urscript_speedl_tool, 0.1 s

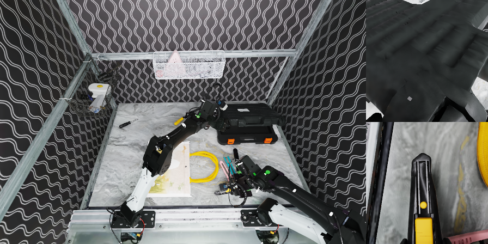R 217 836 235, -39 92 3, -17 -11 98, 30. L 211 740 566, 74 59 33, 60 -35 -71, 80. Camera 902, -2 79 61, 100 2 0

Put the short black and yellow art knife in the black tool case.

speedl(in_tool([-0.073, 0.055, -0.029, -0.41, -0.20, -0.13]), a=5) # right
rq_move(213) # right
speedl(in_tool([0.006, 0.001, 0.002, 0.00, -0.03, -0.02]), a=5) # left
rq_move(96) # left
